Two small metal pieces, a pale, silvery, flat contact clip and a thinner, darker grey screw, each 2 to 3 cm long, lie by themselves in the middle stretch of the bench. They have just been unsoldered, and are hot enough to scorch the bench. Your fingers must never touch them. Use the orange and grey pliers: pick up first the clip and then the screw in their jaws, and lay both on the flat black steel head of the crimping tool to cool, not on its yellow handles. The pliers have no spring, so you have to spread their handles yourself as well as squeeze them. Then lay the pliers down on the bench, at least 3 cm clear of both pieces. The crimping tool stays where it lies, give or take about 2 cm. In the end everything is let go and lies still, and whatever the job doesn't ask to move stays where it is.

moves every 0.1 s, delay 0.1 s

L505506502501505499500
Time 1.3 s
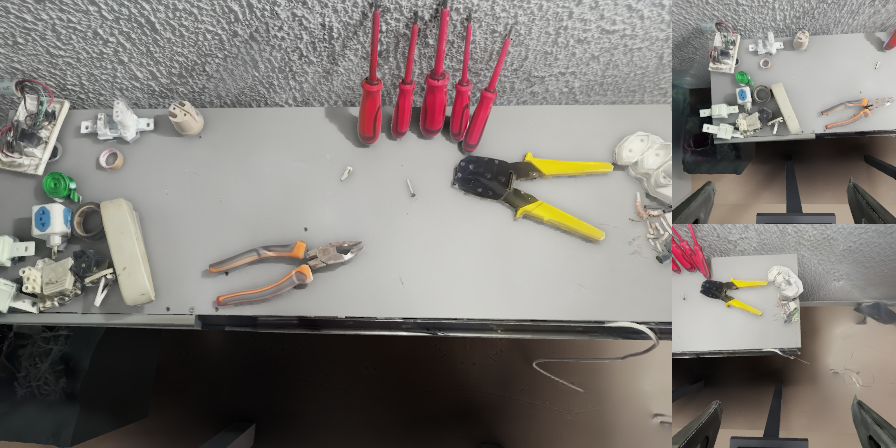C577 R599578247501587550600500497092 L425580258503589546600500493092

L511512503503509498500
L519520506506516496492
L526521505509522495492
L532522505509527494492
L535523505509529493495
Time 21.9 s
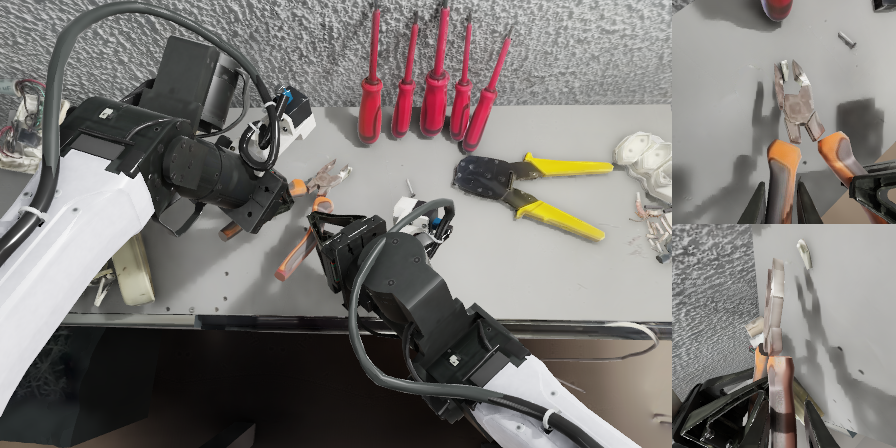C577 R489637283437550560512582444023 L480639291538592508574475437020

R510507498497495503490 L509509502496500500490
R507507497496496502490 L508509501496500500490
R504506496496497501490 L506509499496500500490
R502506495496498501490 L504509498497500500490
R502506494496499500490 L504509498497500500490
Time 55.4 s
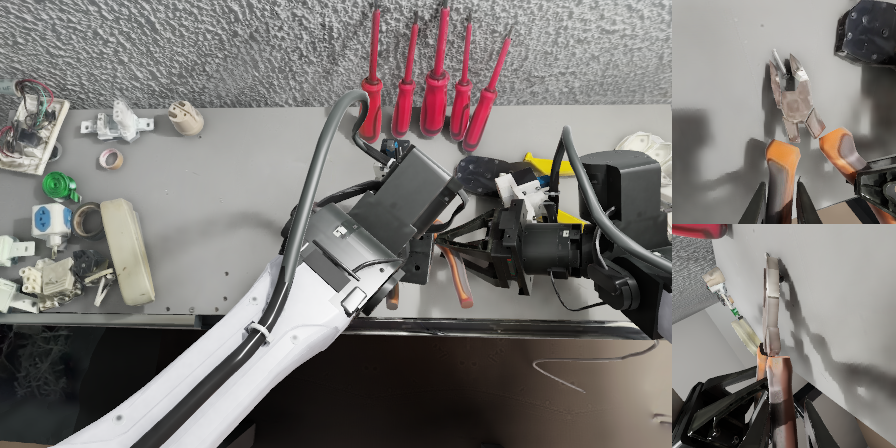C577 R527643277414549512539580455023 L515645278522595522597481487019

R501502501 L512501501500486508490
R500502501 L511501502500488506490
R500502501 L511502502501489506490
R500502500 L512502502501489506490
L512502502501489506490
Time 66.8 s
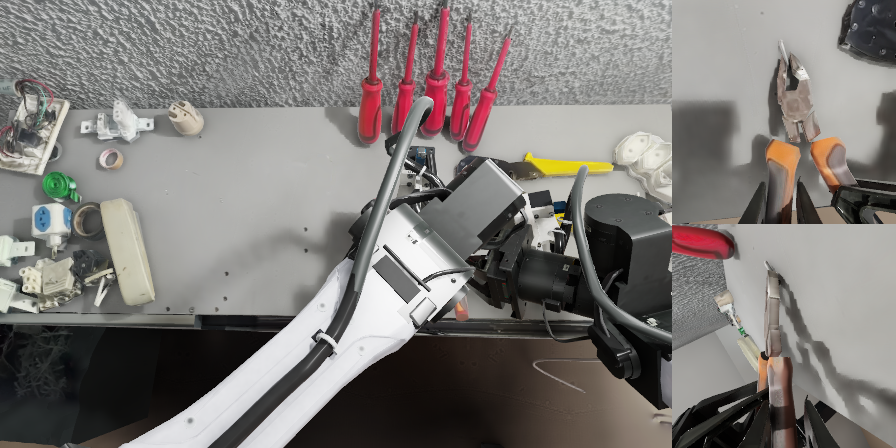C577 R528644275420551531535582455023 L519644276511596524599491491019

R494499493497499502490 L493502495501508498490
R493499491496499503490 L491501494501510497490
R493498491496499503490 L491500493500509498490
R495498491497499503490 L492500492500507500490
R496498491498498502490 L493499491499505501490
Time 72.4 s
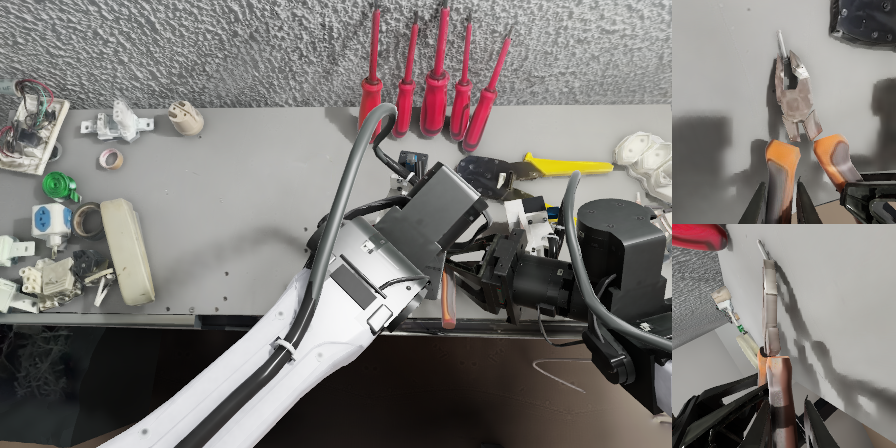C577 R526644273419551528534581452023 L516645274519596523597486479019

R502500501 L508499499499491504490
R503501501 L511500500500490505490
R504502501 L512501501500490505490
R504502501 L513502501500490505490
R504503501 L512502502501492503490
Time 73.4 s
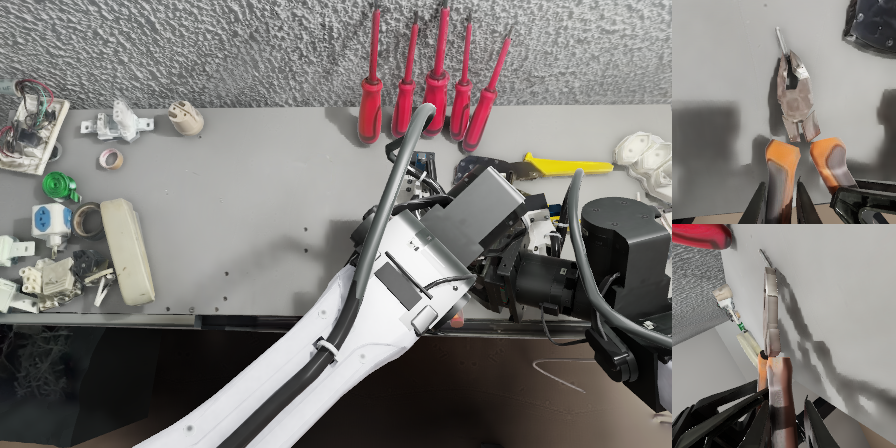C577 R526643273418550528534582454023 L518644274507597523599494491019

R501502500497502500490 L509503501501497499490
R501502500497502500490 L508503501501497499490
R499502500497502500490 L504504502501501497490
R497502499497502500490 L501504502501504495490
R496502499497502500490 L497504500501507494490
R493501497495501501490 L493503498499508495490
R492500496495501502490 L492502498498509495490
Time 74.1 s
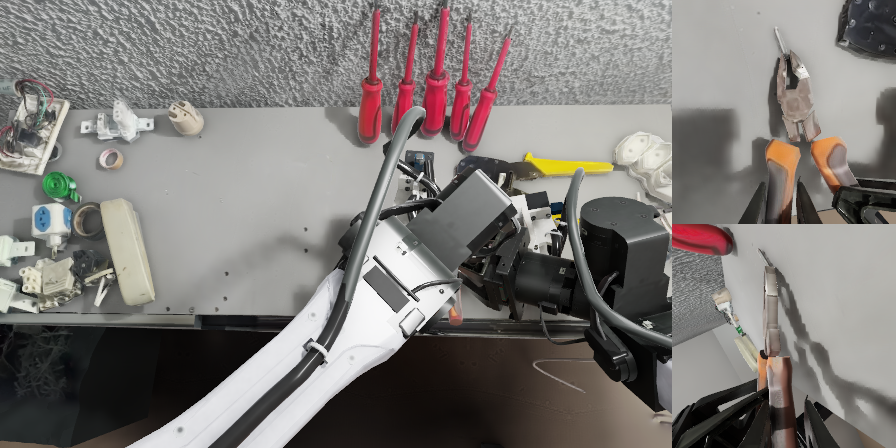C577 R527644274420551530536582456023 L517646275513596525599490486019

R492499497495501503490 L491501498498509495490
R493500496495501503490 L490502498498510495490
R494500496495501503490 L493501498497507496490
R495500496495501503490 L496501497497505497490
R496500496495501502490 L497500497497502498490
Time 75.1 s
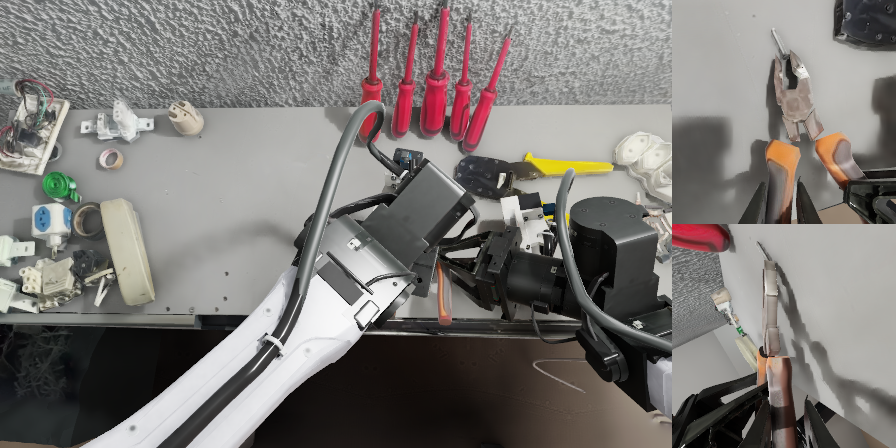C577 R525644274419551529535581454023 L514646276520595523596485476019

R499500498 L501501497
R500501498 L501501497
L502501497
L502501497
L502501498
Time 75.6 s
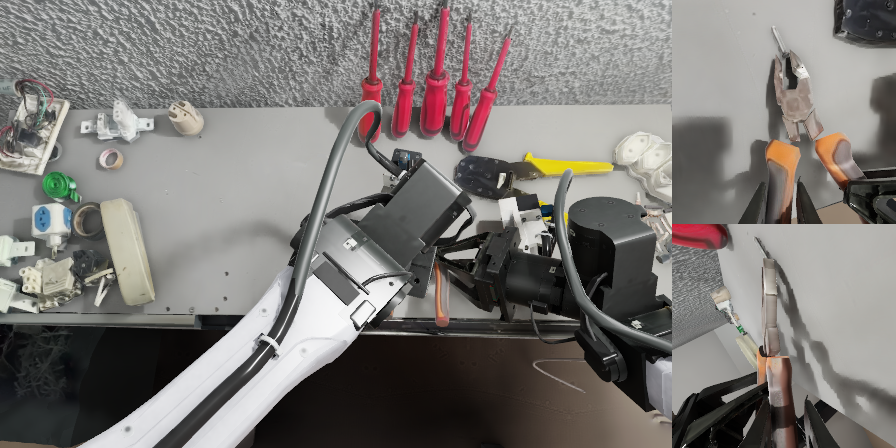C577 R524644273419551528534581453023 L514646275521595523596485475019

L502501498
L502501498
L502501498
L502501498
L502500498
L502501498
L502501498
L502501498
L501501498
L502501499
L502501498
L501501499
R501501502 L502501501
R501502504 L503501504
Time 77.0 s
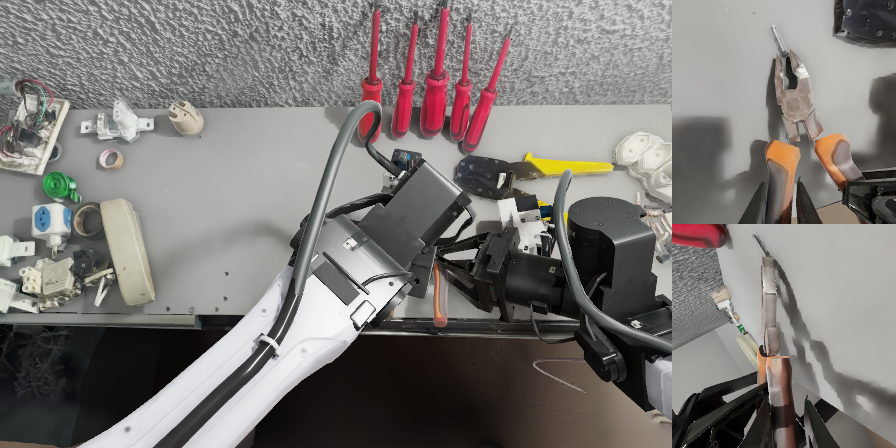C577 R524644273418550528533581452023 L514646275521595523596485475019

R501502504 L503501504
R501502505 L503501504
R501501505 L503501504
R501502505 L503501504
R501501505 L503501504
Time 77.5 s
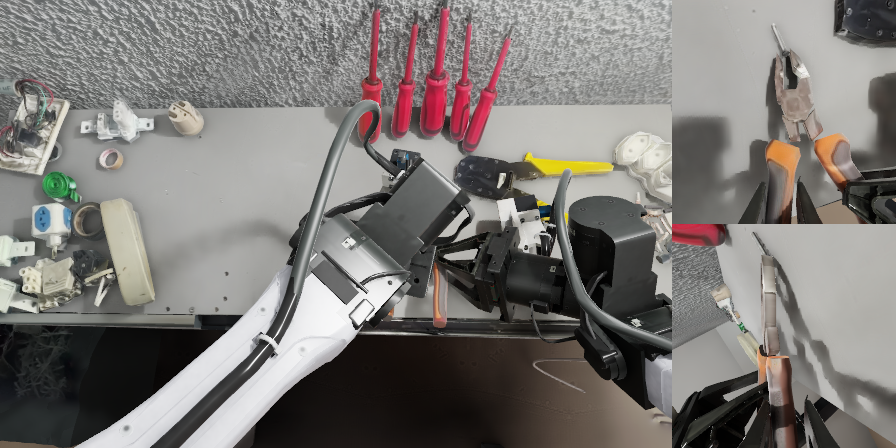C577 R524644273418550527533581452023 L514646275521595522596484476019

R502502505 L503501504
R502502505 L503501504
R502502505 L503501504
R502502505 L503501504
R501502505 L502501504
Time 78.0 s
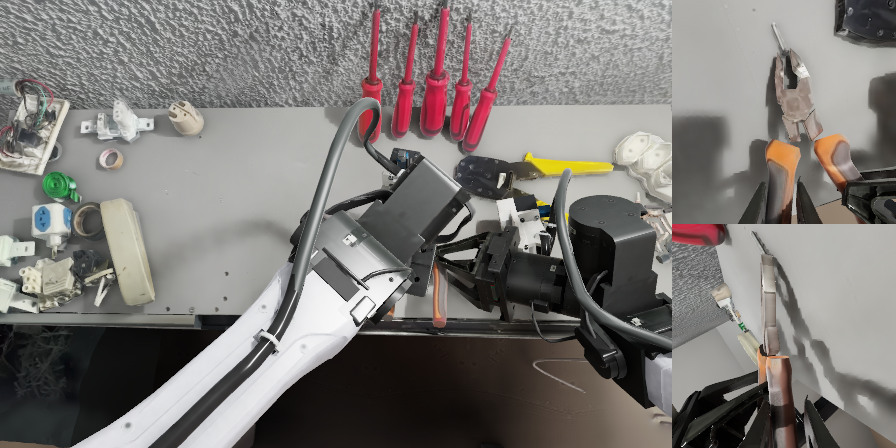C577 R524644273417549527532581451023 L514646275521595521596484476019

R501502505 L502501504
R501502505 L502501504
R502499503500501501490 L498498502501504501490
R502496502499500505490 L495496501500508502490
R502495503499500505490 L493496503501510500490
R502496504 L494496505502512498490
R502496505 L494497504502511498490
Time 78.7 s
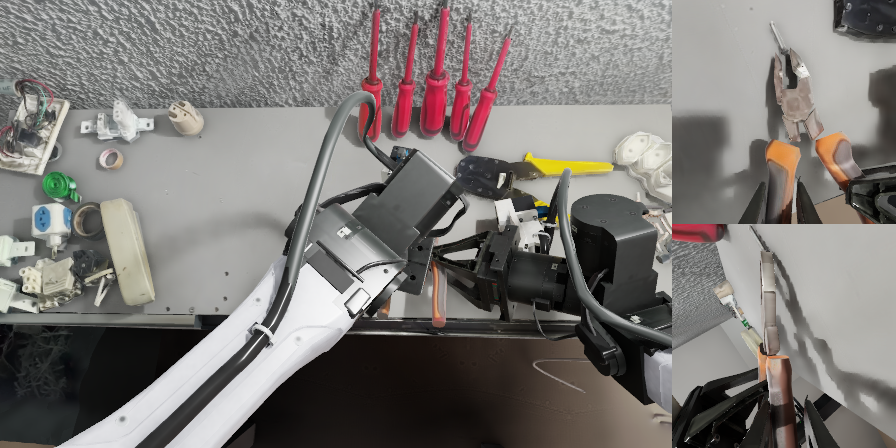C577 R524644273415546525529581450023 L513645275523596518594483472019

R501496505 L496497503502508498490
R501497505 L496497502503505499490
R501497505503501499490 L497498501503503500490
R501497505503500499490 L497498501503503500490
R501497505503500499490 L497498501503502500490
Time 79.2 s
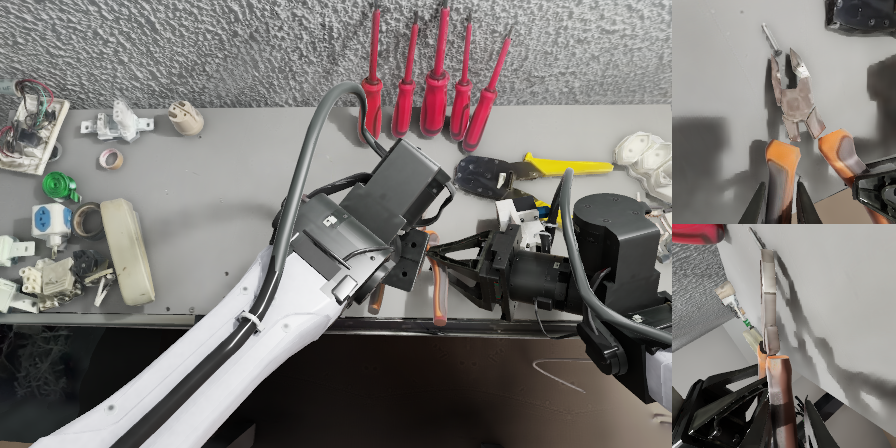C577 R524643273415546525528581448023 L513645276526595516592481466019

R501497505503500499490 L497498501503502500490
R500497504503500499490 L496497500503501501490
R500497504503500499490 L495497500503501501490
R500497504503500499490 L495497500503501501490
R500496504 L495497501
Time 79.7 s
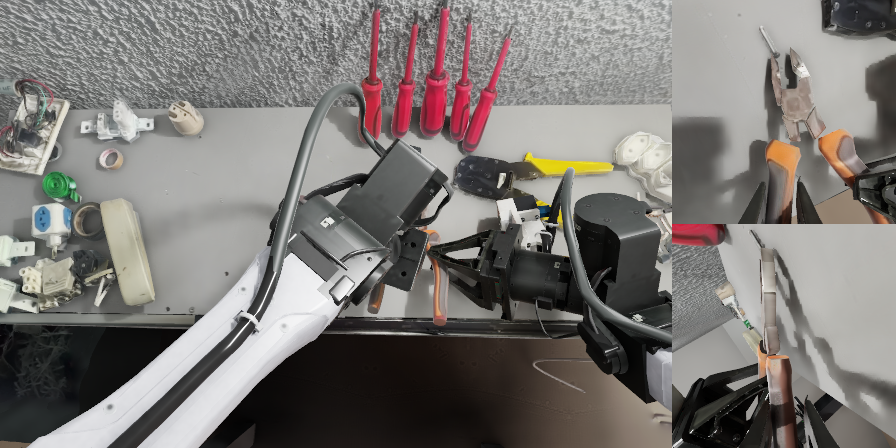C577 R524644273415546525529581449023 L513646276528595517592479465019

R500496504 L495496501
R500496504 L495496501
R500496504 L496496501502501502490
R500497504 L496497501502501502490
R500497504 L497497502
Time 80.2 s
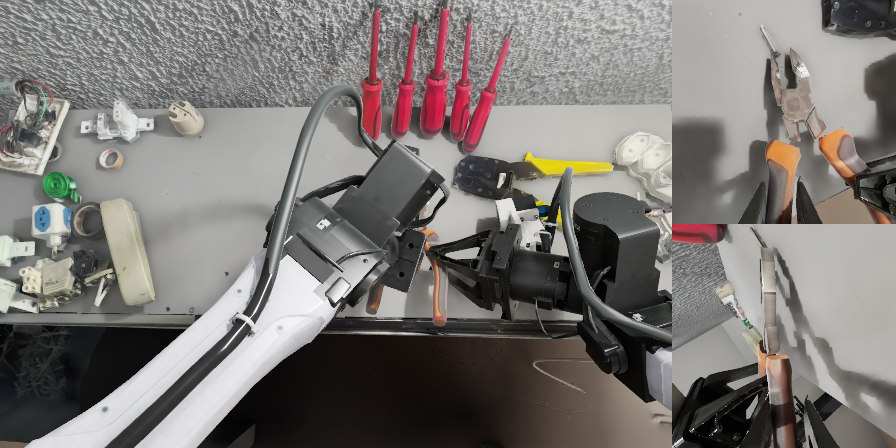C577 R524643273415546525529581449023 L513646276528595517591479465019

R501498504 L497497501
R501498503 L498498501
R501499503 L498499501
R502500502
R502500502
R502500502
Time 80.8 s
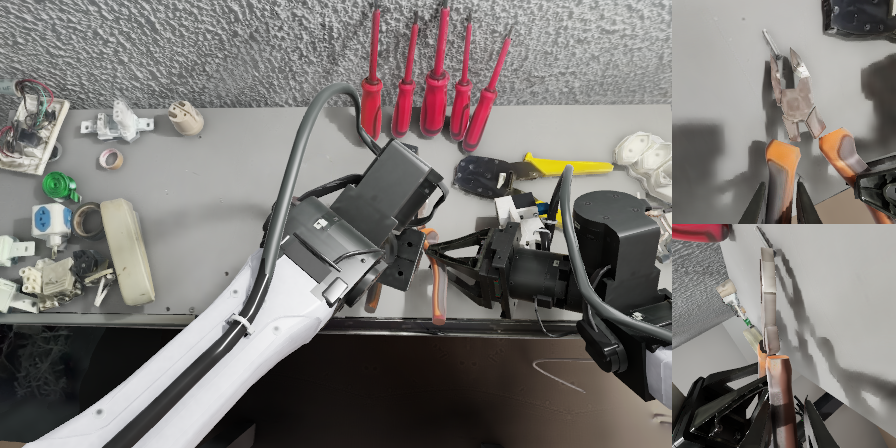C577 R524643274414545525529582450023 L512645277528594518591480465019

R502500502
R502500502
R502500502
R501500501
R502501502499499499490 L503500501499495501490
R503501503498497499490 L506501501498490501490
R504503503498497499490 L508502501498487502490
R505507502 L511505501498487504490
R505510500 L510508500498490503490
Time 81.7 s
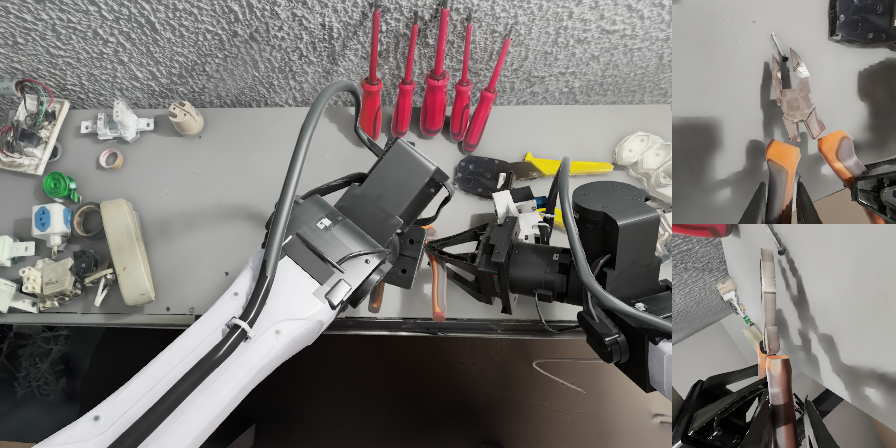C577 R523641275414545522530582451023 L512643277523595520595483473019

R506512499 L510512501498493501490
R505513499497500499490 L508513500497495500490
R505512499497500499490 L508513501497496500490
R505512499497500499490 L508512501497497500490
R506512499497501499490 L508512501497497500490
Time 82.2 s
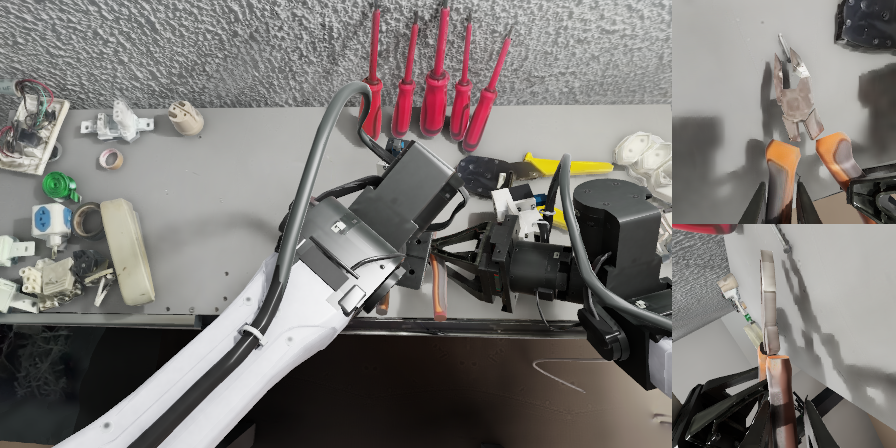C577 R523641275414545522531582452023 L513643277521596520596484476019

R504510498 L506510500497497500490
R502506498 L503506499
R501504497 L502504499
R501502498 L501502500
R500501498
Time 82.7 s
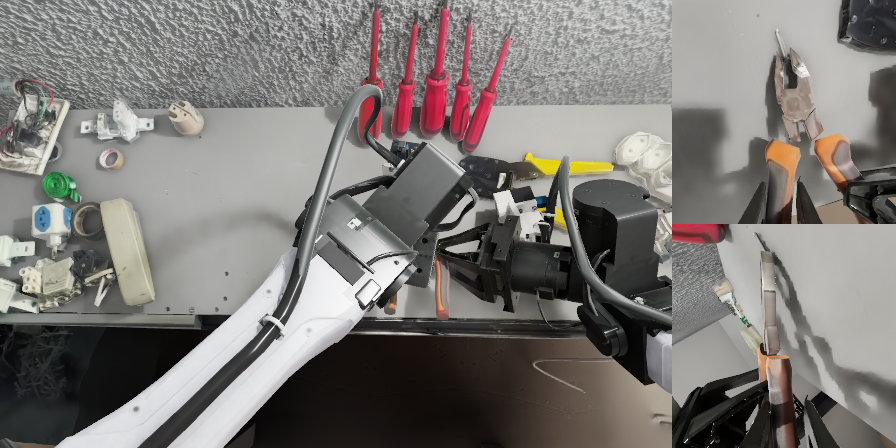C577 R524644275414546522531581450023 L514645277520596519596484478019

R500501498
R500501498
R500501498
R500501498
R500501498
R500501498
R500501498
R500501498
R500501498
R501501498
R501501498
R500501498
R500501498
R500501498
R501501498 L502501499500498501490
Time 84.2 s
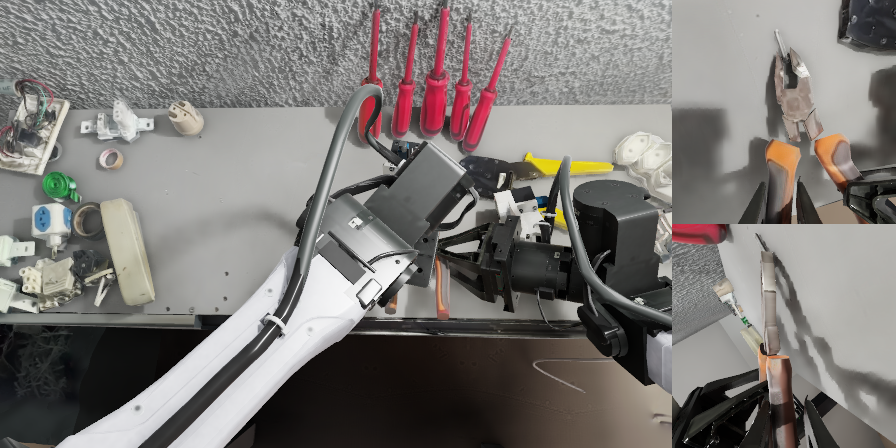C577 R524644275414546522531581451022 L514645277520596519596484478019

R502501498 L504500498500495502490
R502501497 L505500497499493503490
R502501497 L506500497500492504490
R500501497 L505501498500494503490
R499501497499501499490 L504501499500496501490
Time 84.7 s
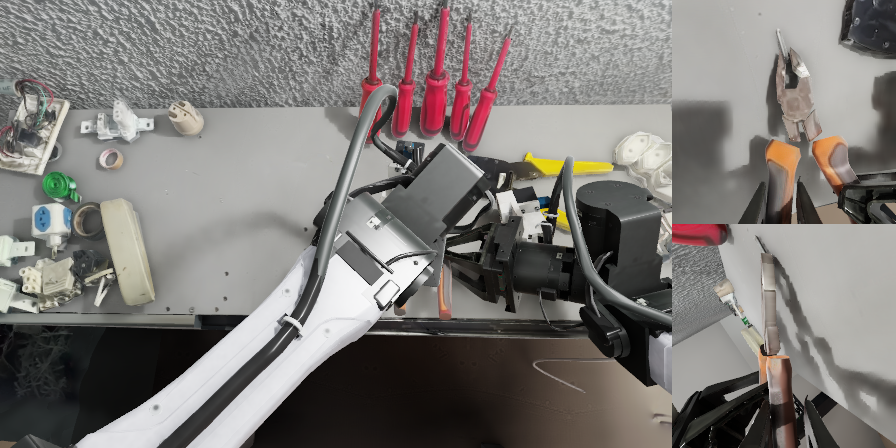C577 R525644275414546522530581451022 L516645276516597519598487483019

R498501499499502498490 L503501499500497501490
R497501498498503498490 L503501499500497500490
R496501498498503498490 L504501499
R495501498498504497490 L504501499
R494501499498504497490 L504501499
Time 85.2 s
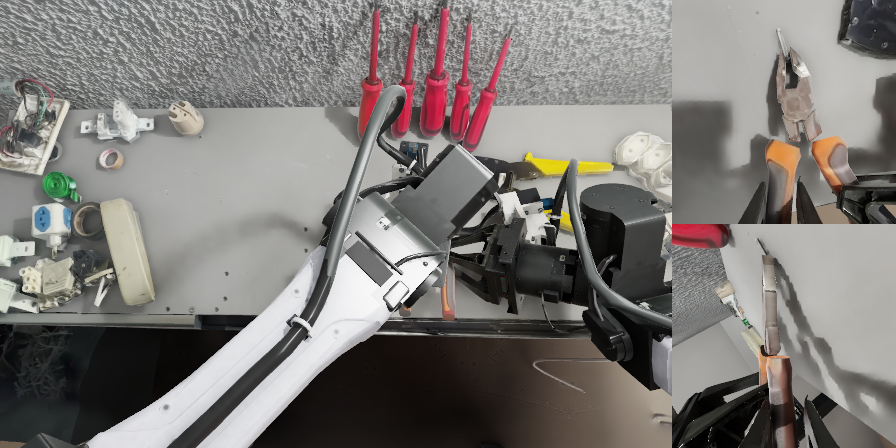C577 R526644275415546524530582451022 L517645276515597519598488484019

R493501499498504497490 L504501499
R493501498497503498490 L504501499
R493501498497503498490 L504501499
R493501498497502499490 L504501499
R493501498497502499490 L504501499
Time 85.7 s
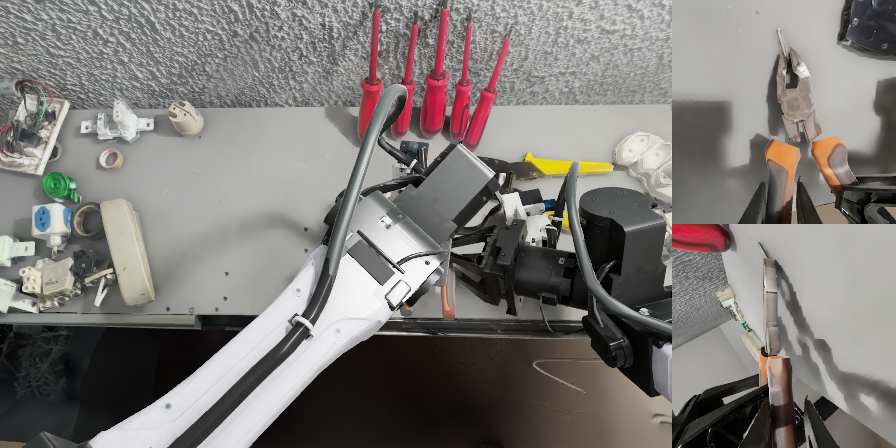C577 R526643275416548527531582451022 L517645276515597519598488485019

R494501498496502500490 L504501499
R494501498496501500490 L504501499
R494501498497501500490 L504501499
R494501498497501500490 L504501499
R493491497499501500490 L504491498504498500490
R492482496502502499490 L505482497506498500490
R492468495506501499490 L505468496510498500490
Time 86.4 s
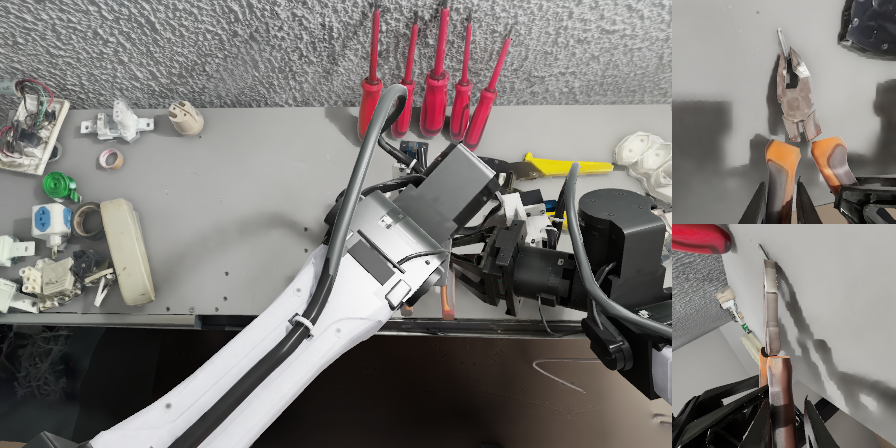C577 R526643275418549529532581451022 L517645276515597519598488485019

R491454495509500500490 L504454496515498500490
R488456498509499502490 L503455499515498500490
R487462502509498504490 L500461503515498501490
R486473501505497505490 L500473502511498501490
R487479500503497505490 L501479501509498501490
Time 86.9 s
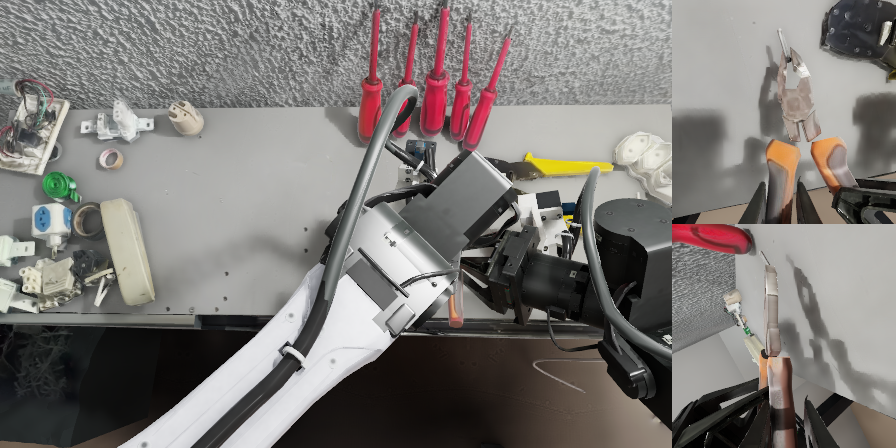C577 R527637273421551533534582455022 L518639275515596523598488485019

R487479500503497504490 L501479501509499500490
R487479501503497504490 L501479501509499500490
R488479501503497505490 L501479501509499500490
R488479501503497505490 L501479501509499500490
R492478502504499505490 L506478503510501501490
R496478503504502505490 L511477504510504501490
R503477505505506505490 L520476507511508500490
R510477508505509505490 L527476510511511500490
R515479510504511504490 L532478512511513500490
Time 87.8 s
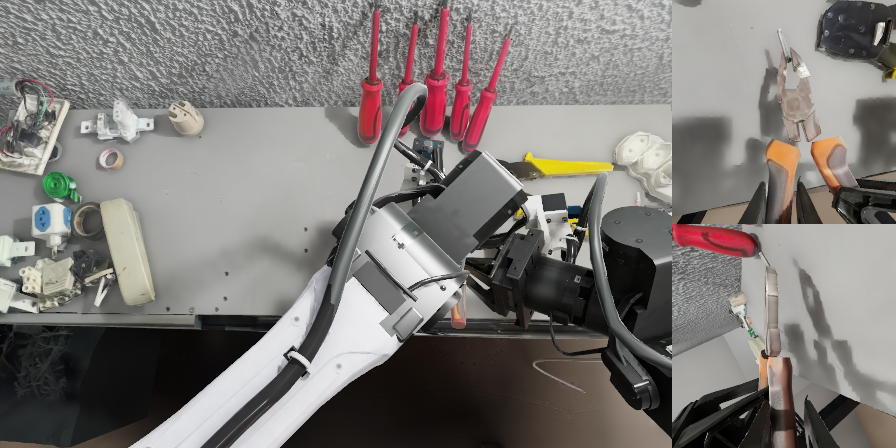C577 R529636274422549540530584455022 L520637276515596524597490480019

R514481510503510504490 L532480511510513499490
R508481508503507504490 L526481508510511499490
R505485507502506505490 L523485506508509499490
R503488506501505505490 L521488505507508499490
R503490507500504505490 L521490505506508499490
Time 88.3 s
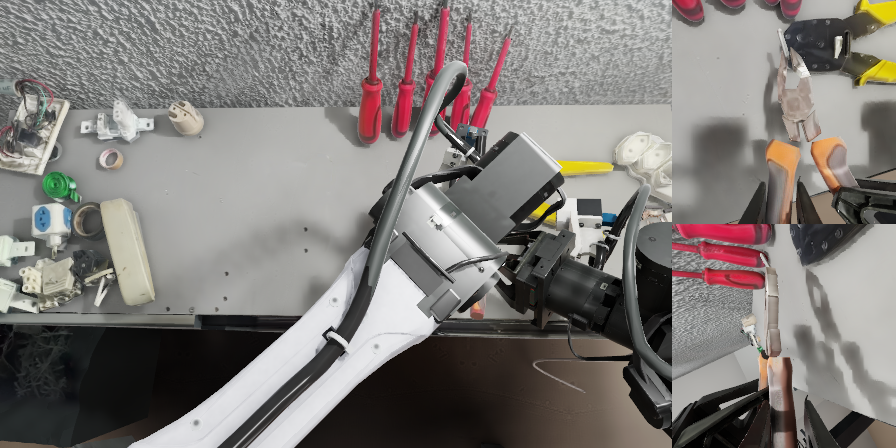C577 R536636276428548550524585454022 L527637279517595524594491468019

R501490506500503505490 L519490504506507499490
R498488506500502505490 L516488503506505499490
R496490505500500505490 L514491502505504499490
R495492505499500505490 L513493502505504499490
R494494505499499505490 L512495502504503499490
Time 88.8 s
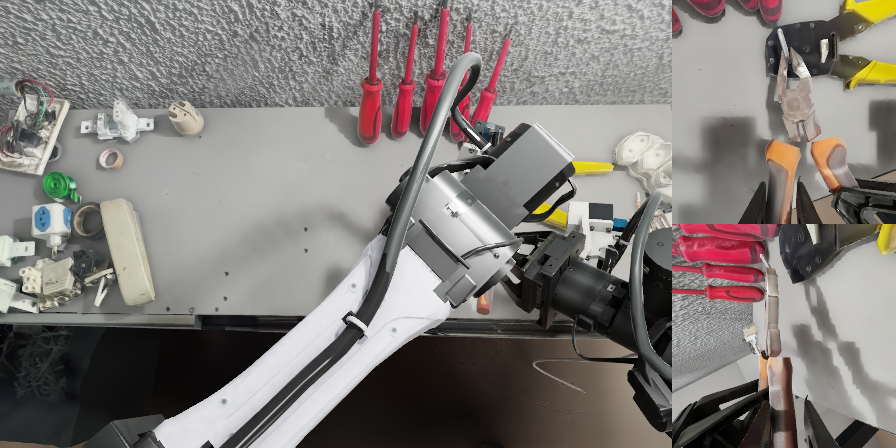C577 R538637277431549553523585452022 L530638280518596522593490464019

R493495505499499506490 L511495501504503499490
R492493504499498506490 L510494501504502499490
R491491504499498506490 L509492500505502499490
R491489504500498506490 L509490500505502499490
R491489504500498506490 L509490500505502499490
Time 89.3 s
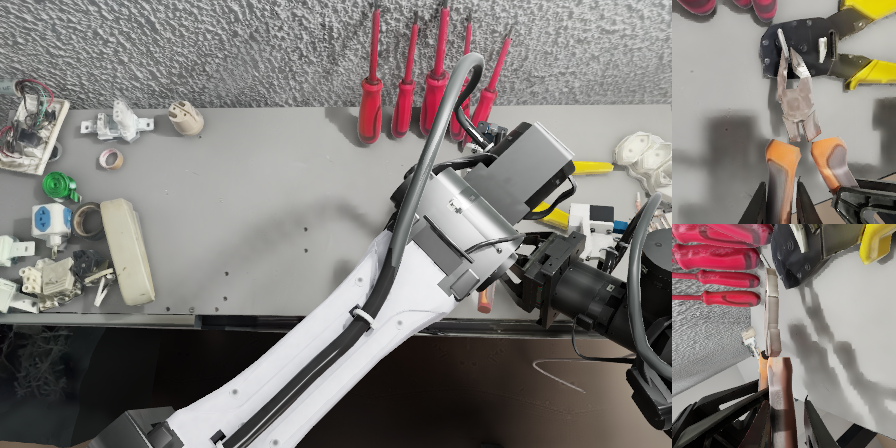C577 R539638277431549553522584450022 L530640280518596521593490463019

R491489504500498506490 L509490500505502499490
R491489504500498506490 L509490500505502499490
R491489504500498506490 L509490500505502498490
R491489504500498506490 L509489500505502498490
R493491504499498506490 L511492500505502499490
R495493504499497506490 L514494499504502499490
R496493503499497506490 L514493499504502499490
R495494503499497506490 L514495499504501499490
R495494503499497506490 L514495498503501499490
R494494502499496506490 L513495498504501499490
R493494502499496506490 L512495498504500499490
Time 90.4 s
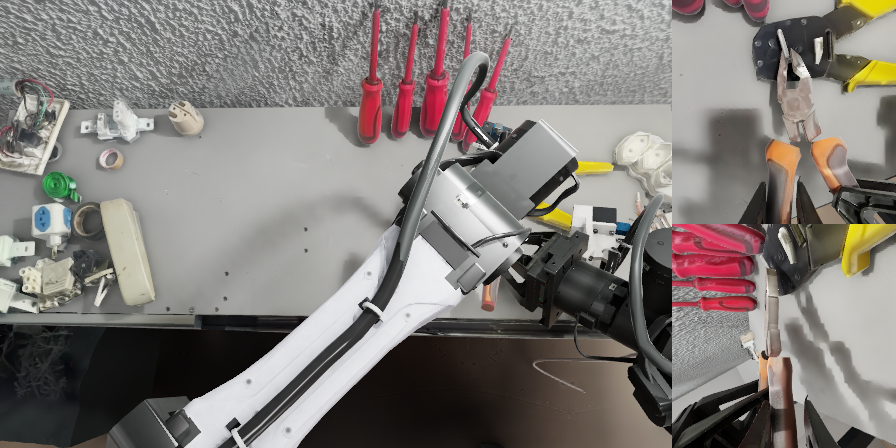C577 R540641277432551553521583448022 L532642281519596519592490462019

R491493503499496506490 L511494498504500499490
R491492503499496506490 L511493498504500499490
R491491503500496506490 L510492498504500499490
R491491503500496506490 L510492498504500499490
R491491503500496506490 L510491498504500498490
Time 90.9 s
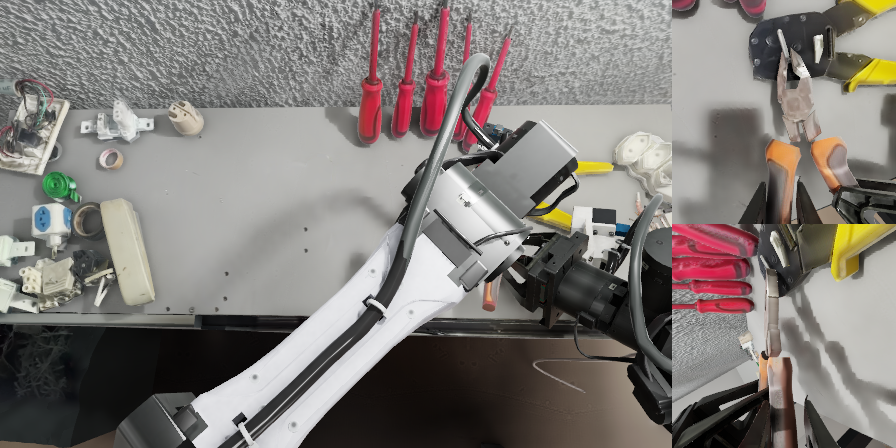C577 R541641277432551553521583448023 L532642281518597519592490462019

R491491503500496506490 L510491499505500498490
R490491503500496506490 L510492498504500499490
R490491503500496506490 L510492498504500499490
R491491503500496506490 L510492498505500498490
R493492502500495506490 L508493499504502498490
R496494502500493506490 L505495499503504497490
R497495501500492506490 L502496500502506496490
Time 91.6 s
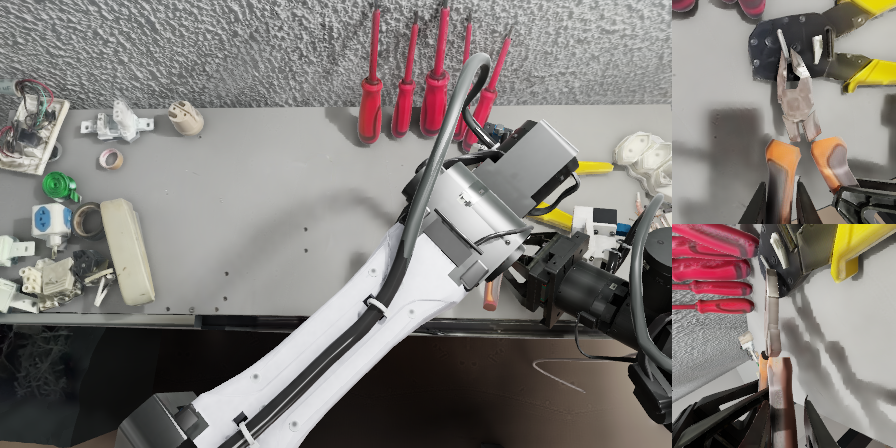C577 R541641277432551553521583448023 L533642281519596519592489462019

R498496500500491507490 L499497499500507496490
R499497499500489507490 L494498499499509496490
R501498498500488507490 L492500500497511496490
R498491498502490506490 L493492498499509497490
R495484498504491505490 L494485497502506498490
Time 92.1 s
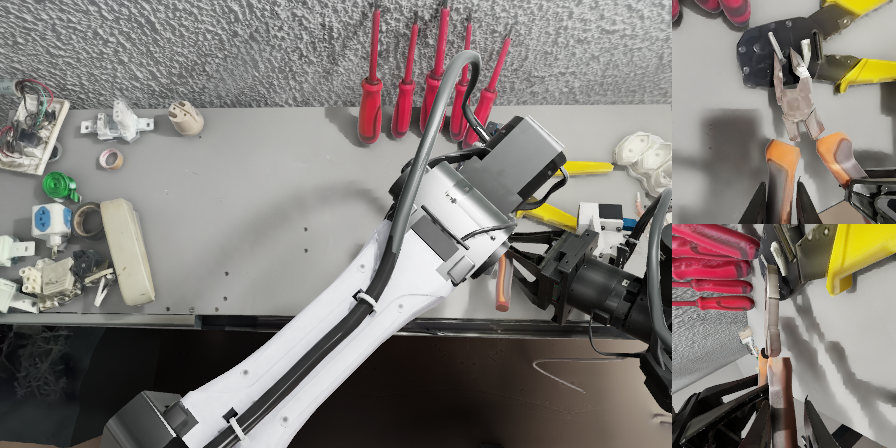C577 R544641277428548550521584450023 L533643282525595516587485454019

R494479498505493504490 L494479496504503499490
R494472498507493503490 L493472496506502499490
R485471502508490504490 L482471500507499500490
R476472507511487505490 L472470504509496500490
R468475512511485506490 L465474508510494501490
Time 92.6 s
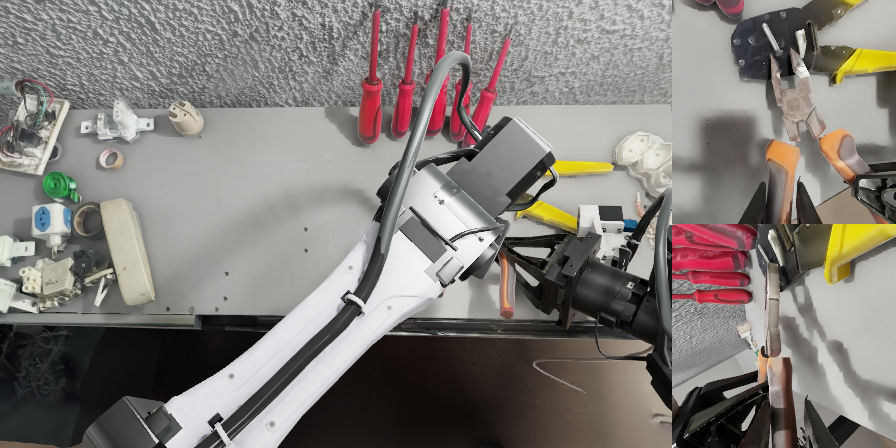C577 R543641276426548547523583450023 L532642280527595515587483454019

R466478517511484506490 L464476511510493502490
R471480516510486506490 L469478511509495502490
R475481514509487505490 L473480510508495502490
R477482513509488505490 L475480509508496501490
R477481514509488505490 L476480509508496501490
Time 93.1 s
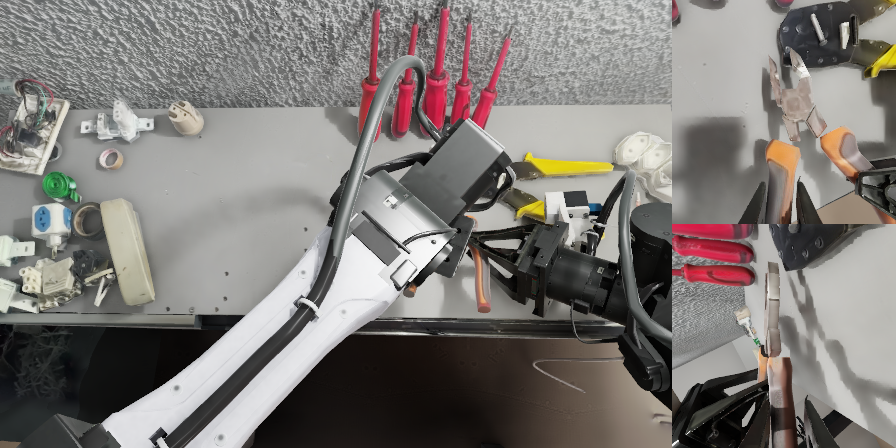C577 R534641278420545539526585454022 L522642281525595519590484460019

R479481513509489505490 L478480508508496502490
R481481512509489505490 L481479507508497502490
R484480511508490505490 L484479507508498501490
R484481511508490505490 L484479506508498501490
R484481511508490505490 L483479506508498501490
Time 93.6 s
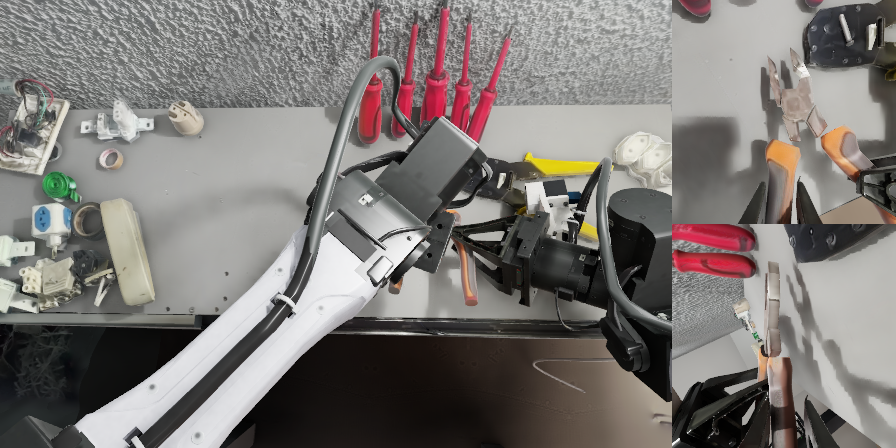C577 R531642279418544535527586456022 L518643282524595521592485463019

R483481511508490505490 L482480506507498501490
R485481510508491505490 L484479506507499501490
R488481509508492504490 L488479505507500501490
R489480508508493504490 L489479505507500501490
R490480508508493504490 L490479505507500501490
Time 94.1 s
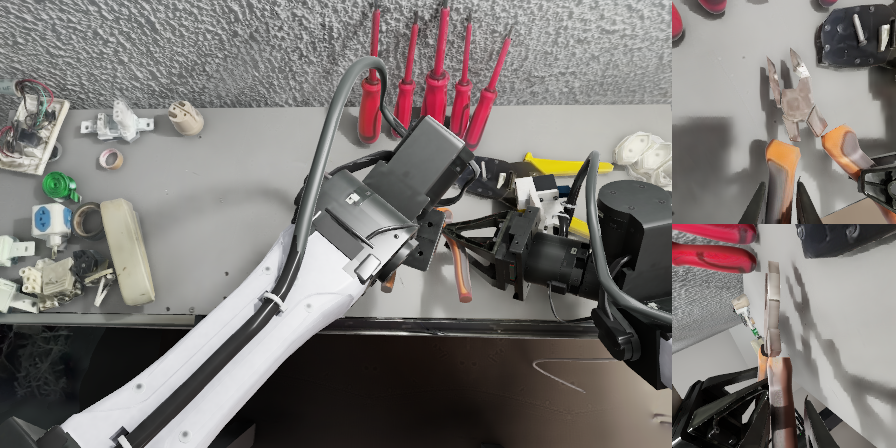C577 R529642280416543533528586457022 L516643282523595521592485465019

R490480508508493504490 L490479505507500501490
R490480508508493504490 L490479505507500501490
R491482507507494504490 L492481504507501501490
R494488504505496503490 L496487502505501501490
R497495502503498502490 L499494500
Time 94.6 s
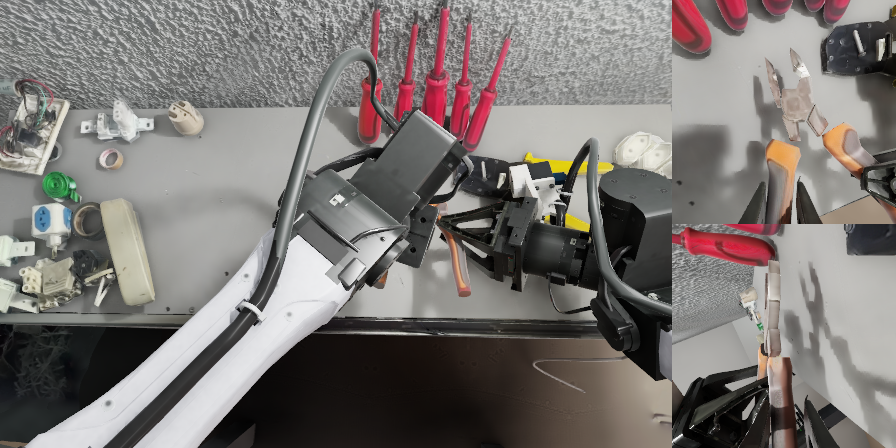C577 R526637282413539531527589464022 L513638284522594527593488465019

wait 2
L502500499
L502499499
L502499499
L502499499
L501499499
L502499499
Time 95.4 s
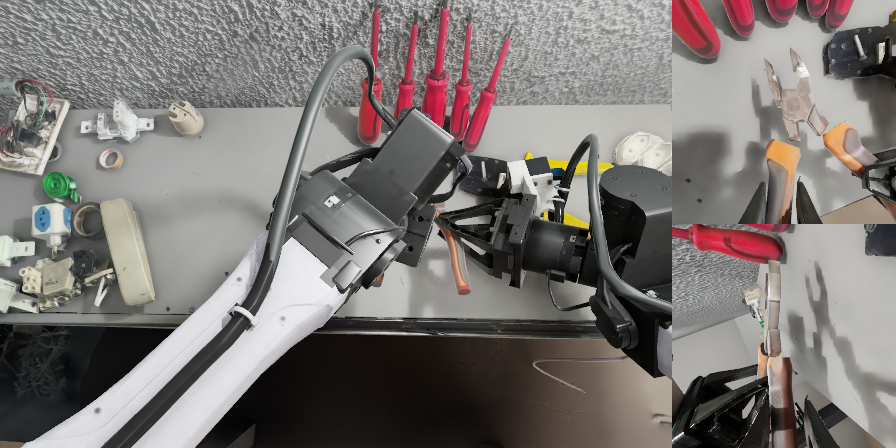C577 R526637282412537531526590465022 L512638285521594528593489465019

L502500499
L502500498
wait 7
R500500499499500499520
R500500499499500499520
R500500500500500499517
R503501502 L496499505
R504501503 L492499509501496500490
R504501503 L493498508501497500490
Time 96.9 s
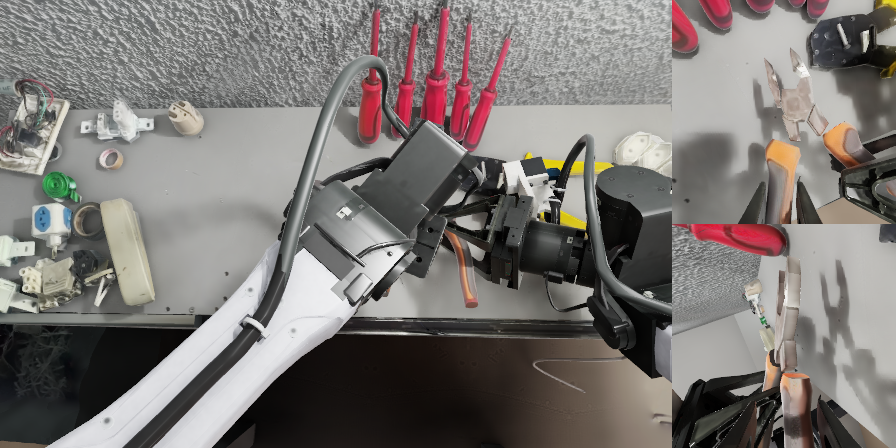C577 R525637281412537529526590466041 L515638282523594526591488461019

R512497500 L493499508501497500490
R520493497 L494499507501497500490
R530484493 L496499505
R537474490503501501500 L498499502
R528478489504500502500
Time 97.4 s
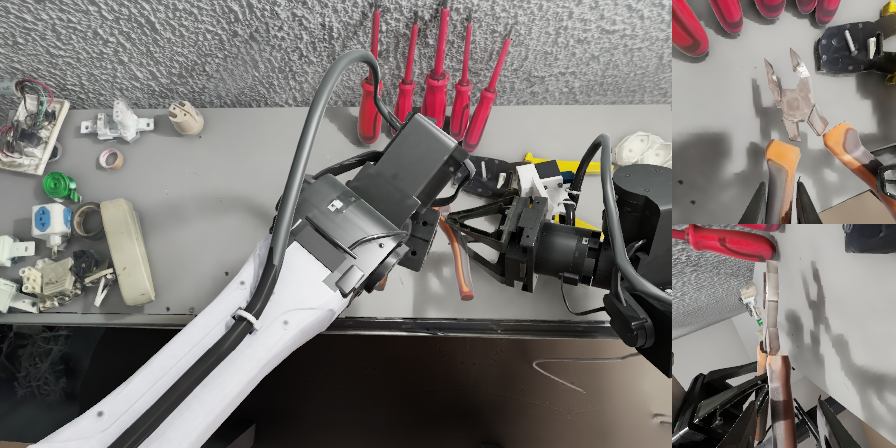C577 R531636281413539529527589463041 L514638283523594527592488463019

R524477486503499502500 L499504501504499500490
R523477482 L499509501509499500490
R520480485 L497508499508499501490
R520472489504499501500 L496512497511499502490
R519470489503498501500 L499513499516499501490
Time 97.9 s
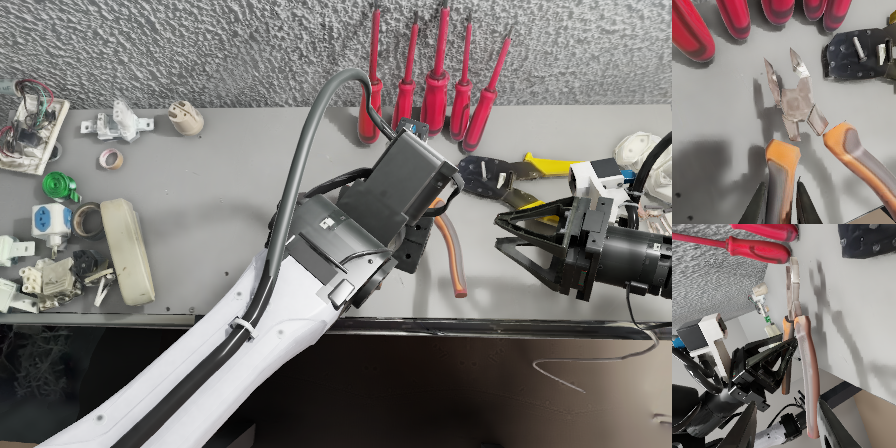C577 R541626277413539530527588462041 L513642285525590536592489463019

R517470493504499501500 L499511497514499502490
R515467499508499501500 L497515495515499504490
R512471497506499501500 L498516498518499503490
R510479497505499501500 L496512498515499503490
R506485499505499501500 L495512496511499505490
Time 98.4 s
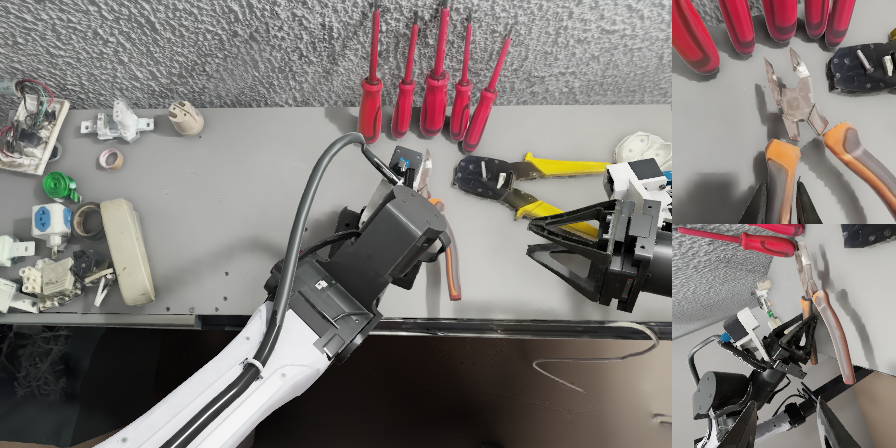C577 R546618275413539529527589462041 L513649285526579555593495463019

R504489500504499502500 L497509499510500504490
R503491499 L499507501510500503490
R503492499 L499509499508500504490
R503492500 L499511498507500505490
R503493500 L499512498506500504490
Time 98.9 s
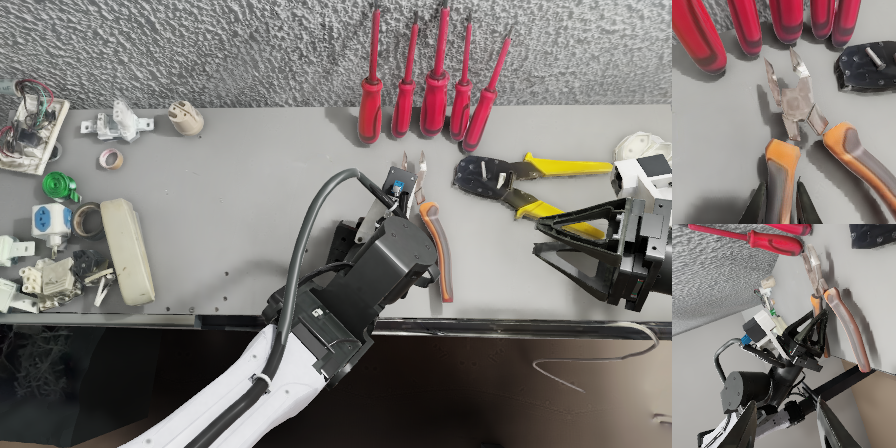C577 R547617275412538529526590464041 L512651286526573563593498463019

R502494500 L499515497504500505490
R501497500 L498519496501500505490
L499518496500500505490
L500518496500501505490
L499518496500501505490
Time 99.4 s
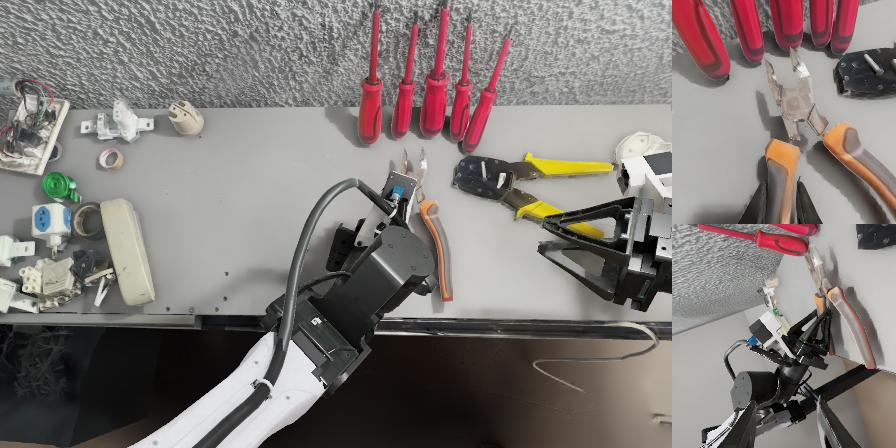C577 R547615275412536530525590465041 L512651286527569567593499464019

L499519496499501506490
L499519495499500506490
L499518495499500506490
L500516496499500505490
L500509498
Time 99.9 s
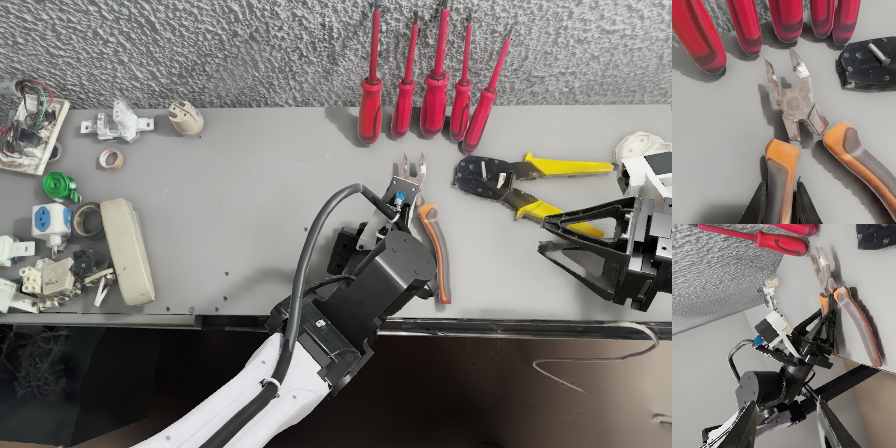C577 R547615275412536530525590465041 L512655285525571567593503463019

L499503500
L499503501
L500503501
L500503500
L500503501
L500502501
